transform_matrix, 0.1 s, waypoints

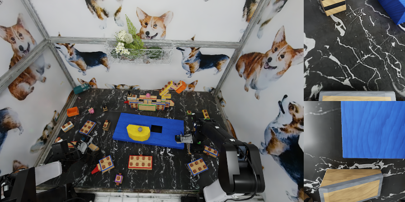R 271 -300 42, -1 0 -100, 99 -10 -1, 83. L 256 286 13, 66 -40 -64, -51 -86 2, 85. Camera -49 -51 803, 65 0 -76, 2 -100 2
right matrix: 0.102 0.995 -0.007 0.271 0.995 -0.102 -0.003 -0.300 -0.004 -0.007 -1.000 0.042; gripper: 0.083
left matrix: 0.559 -0.505 0.657 0.256 -0.307 -0.863 -0.403 0.286 0.770 0.023 -0.637 0.013; gripper: 0.085

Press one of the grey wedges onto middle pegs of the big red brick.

right matrix: 0.103 0.995 0.002 0.271 0.995 -0.103 -0.004 -0.301 -0.003 0.002 -1.000 0.025
left matrix: 0.552 -0.502 0.665 0.261 -0.310 -0.865 -0.396 0.287 0.774 0.013 -0.633 0.018; gripper: 0.086
